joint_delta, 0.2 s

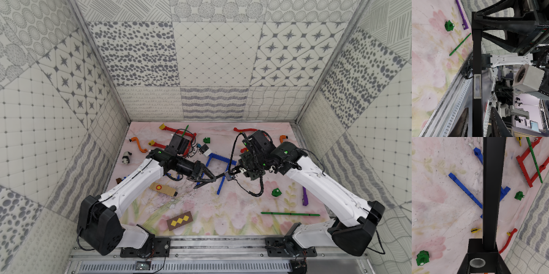R joints 42 79 85 -68 2 -77, 247 -96 243, 36 28 -89, 80 40 45, 27. L joints -30 80 67 -46 64 -18, 190 30 253, -25 -90 -36, -35 -27 90, 27. Camera -118 57 881, 64 -1 -77, 0 -100 0

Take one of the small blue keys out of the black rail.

R500500500500500500473 L500500501507482496499
